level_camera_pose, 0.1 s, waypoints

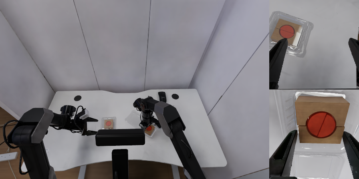R 78 854 415, 6 100 -4, -56 0 -83, 66. L -227 758 369, 85 50 16, 31 -23 -92, 88. Camera 891, 0 75 66, 100 0 0
R520713354506600496444500417066 L443689342585550516531477408088

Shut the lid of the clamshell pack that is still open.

R520714354506600496443500418065 L443690342585550516531477408088
